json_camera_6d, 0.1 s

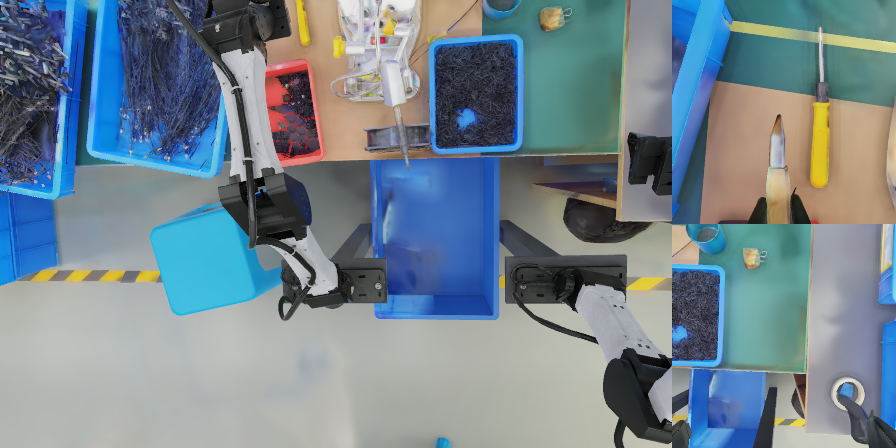R 436 -112 640, 11 -58 81, 98 -5 -17, 92. L -123 -377 906, 9 -47 88, 98 -13 -17, 11. Camera 1032, -16 13 -98
{"right": {"position": [0.436, -0.112, 0.640], "rotation": [-0.135, -0.813, -0.566, 0.985, -0.046, -0.169], "gripper": 0.092}, "left": {"position": [-0.123, -0.377, 0.906], "rotation": [-0.201, -0.870, -0.450, 0.975, -0.135, -0.175], "gripper": 0.011}}

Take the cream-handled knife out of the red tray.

{"right": {"position": [0.436, -0.112, 0.640], "rotation": [-0.136, -0.813, -0.567, 0.984, -0.046, -0.169], "gripper": 0.092}, "left": {"position": [-0.116, -0.391, 0.957], "rotation": [-0.206, -0.883, -0.421, 0.974, -0.143, -0.178], "gripper": 0.000}}
